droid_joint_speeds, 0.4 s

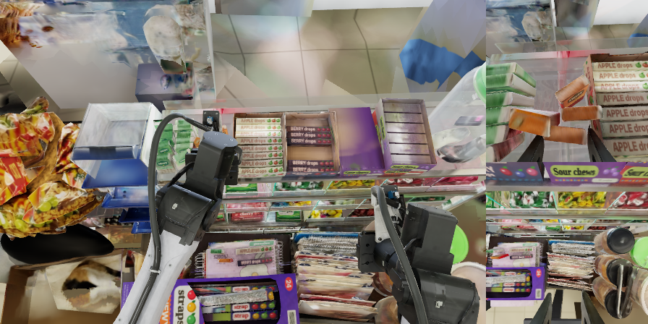R joints -14 77 99 -83 -6 -12, 276 -257 460, 50 0 -87, 0 -100 0, 27. L joints -26 107 118 -55 -16 -15, 467 41 465, 75 -4 -66, -6 -100 0, 40. Camera 140 -11 1132, 41 -1 -91, -3 -100 -1

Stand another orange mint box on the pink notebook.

[0.00, 0.00, 0.00, 0.00, 0.00, 0.00, 0.71, 0.00, 0.00, 0.00, 0.00, 0.00, 0.00, 0.66]
